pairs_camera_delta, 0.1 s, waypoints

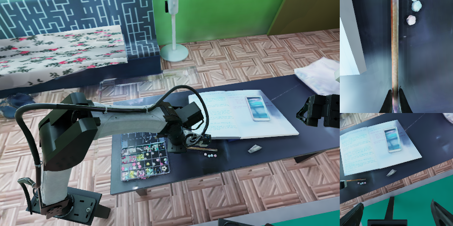R 359 12 421, 9 10 99, 98 16 -10, 92. L 46 130 694, 24 51 83, -8 86 -50, 8. Camera 674, 0 -55 -84

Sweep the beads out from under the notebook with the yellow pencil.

R: position x=+0 y=+0 z=+0 | L: position x=+2 y=-5 z=+9 rotation rx=-1.5 ry=-1.1 rz=-2.8 grip=-8
